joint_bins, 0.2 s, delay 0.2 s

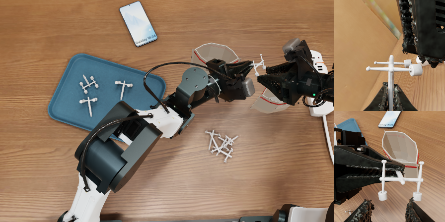R joints -16 88 61 -37 -51 -40, 358 -214 187, 49 67 -56, 67 -70 -26, 28. L joints -42 125 64 58 19 43, 396 -175 165, 49 -87 -4, -67 -34 -66, 4. Camera 30 40 900, 32 -1 -95, -3 -100 0

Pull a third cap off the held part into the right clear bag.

130 130 128 131 130 131 82 128 128 128 128 128 128 0
